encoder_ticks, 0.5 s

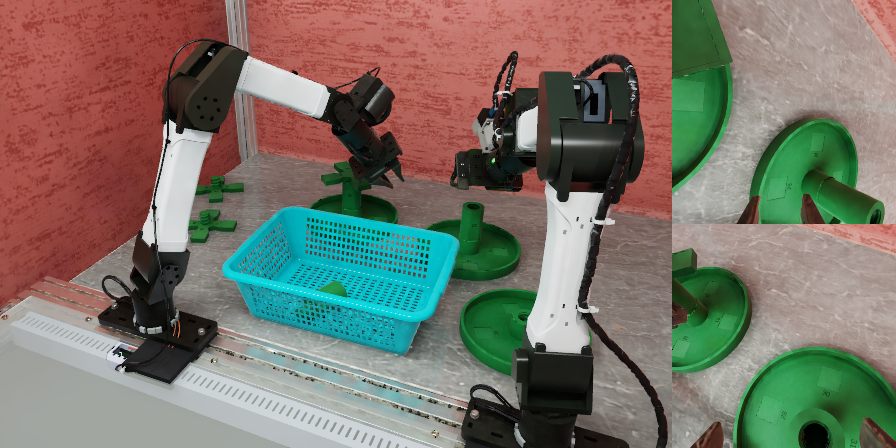R joints 17 98 68 -11 -21 -5, 438 -111 163, 57 54 -62, 58 -80 -16, 75. L joints -30 111 85 -23 2 -62, 451 46 133, 55 -35 -76, 34 -74 58, 24. Camera -559 -265 618, 80 35 -49, 40 -92 -1
2244,3167,2823,1926,1810,1990,75,1706,3310,3014,1786,2073,1346,24

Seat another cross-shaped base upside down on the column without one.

2332,3178,2789,2201,1721,2279,76,1877,3226,2984,1730,1901,1466,62
